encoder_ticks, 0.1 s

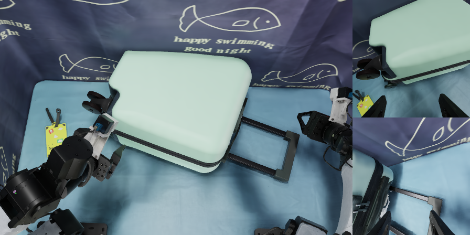R joints -22 66 51 -39 -31 2, 307 -339 183, 67 30 -68, -7 -89 -45, 53. L joints -45 43 59 -55 -14 -3, 194 177 281, 71 -35 -61, -52 -84 -12, 69. Camera -79 10 1061, 40 1 -92, 3 -100 0
1799,2799,2628,1610,1691,2076,53,1540,2537,2723,1422,1884,2017,69

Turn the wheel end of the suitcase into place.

1799,2799,2628,1610,1691,2076,52,1809,2535,2716,1428,2071,2101,71
